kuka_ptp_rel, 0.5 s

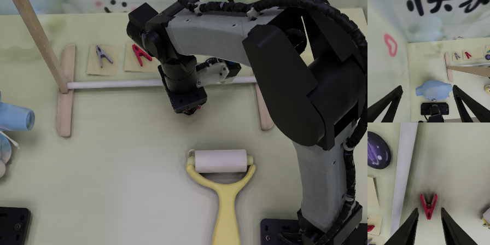R joints 45 116 79 -55 5 112, 265 -66 26, 4 -8 -100, -92 -40 -1, 43. L joints 12 76 99 -84 6 11, 274 351 322, 49 0 -87, -1 -100 -1, 93. Camera -100 -87 703, 43 3 -90, 5 -100 -1

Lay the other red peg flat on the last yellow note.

R: PTP_REL {A1 -0.04, A2 0.04, A3 0.10, A4 -0.06, A5 0.00, A6 -0.04}
R: GRIP(41.5)
